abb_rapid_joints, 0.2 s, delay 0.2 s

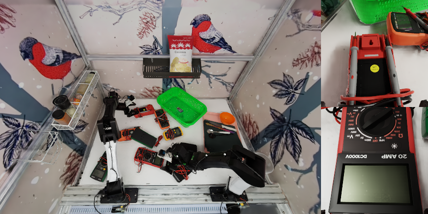R joints 60 98 39 13 -11 -11, 177 55 31, 18 68 -71, 96 -26 -1, 89. L joints 11 153 142 -66 58 74, 559 268 90, 26 -80 -53, -94 -33 3, 89. Camera -91 91 887, 64 -2 -77, -1 -100 1
T_ROB_R: MoveAbsJ [59.8,97.7,39.3,12.7,-10.9,-10.7], vmax, fine, tool0;
T_ROB_R: g_MoveTo 89.4;
T_ROB_L: MoveAbsJ [11.1,152.8,142.2,-66.4,58.2,73.6], vmax, fine, tool0;
T_ROB_L: g_MoveTo 89.4;

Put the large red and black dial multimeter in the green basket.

T_ROB_R: MoveAbsJ [60.9,104.4,41.6,18.4,-9.8,-9.8], vmax, fine, tool0;
T_ROB_L: MoveAbsJ [11.1,151.8,141.2,-65.7,57.9,73.3], vmax, fine, tool0;
